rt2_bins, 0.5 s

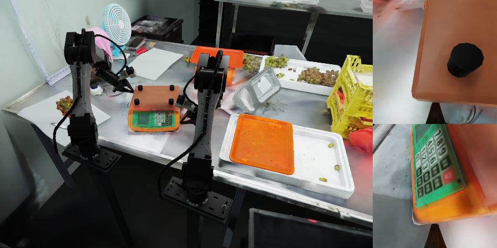R 352 9 41, -25 72 -65, 95 31 -3, 0. L 436 338 67, 37 -64 -67, -88 -47 -5, 0. Camera -364 -346 731, 68 32 -66, 42 -91 0

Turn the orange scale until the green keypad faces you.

0 125 129 129 128 127 128 255 135 123 128 124 127 126 255
